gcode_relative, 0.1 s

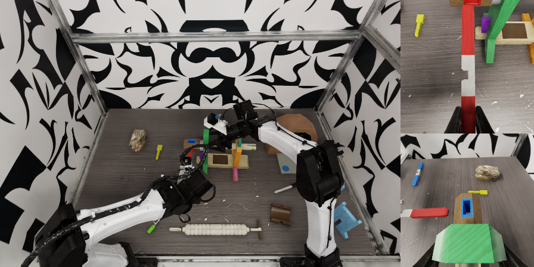R 418 32 172, 5 86 -50, 100 -6 1, 64. L 240 108 129, 63 -2 -78, -5 -100 -2, 15. Camera -126 59 882, 63 0 -78, 0 -100 0

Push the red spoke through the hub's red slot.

T1 G91 G1 X0.0 Y0.0 Z0.0 A0.0 B0.0 C0.0 S50.0
T2 G91 G1 X0.2 Y-0.4 Z-0.1 A0.1 B0.0 C-0.1 S0.0
